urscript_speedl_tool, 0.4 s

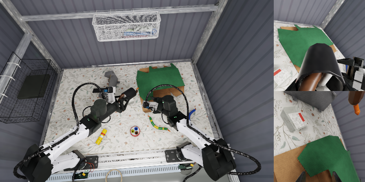R 75 817 414, -56 46 69, 24 -70 67, 36. L -79 729 382, 67 24 70, 70 -52 -49, 57. Camera 962, -1 86 51, 100 1 0

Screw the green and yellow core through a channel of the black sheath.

speedl(in_tool([-0.017, -0.032, 0.004, 0.25, -0.49, 0.51]), a=5) # right
rq_move(157) # right
speedl(in_tool([0.029, 0.030, -0.047, 0.01, 0.06, -0.70]), a=5) # left
rq_move(209) # left
